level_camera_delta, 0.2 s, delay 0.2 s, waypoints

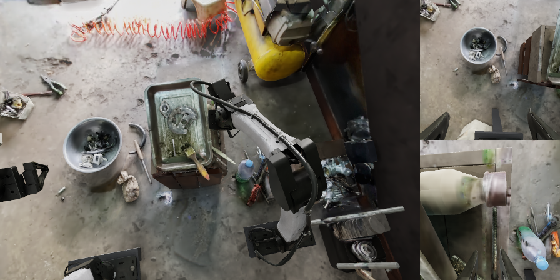R 29 780 325, -17 96 22, 98 16 8, 23. L -427 514 92, -9 88 47, 98 1 18, 92. Camera 1156, 0 95 32, 100 0 0

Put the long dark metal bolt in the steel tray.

R506502497499499499501 L500500500500500500500
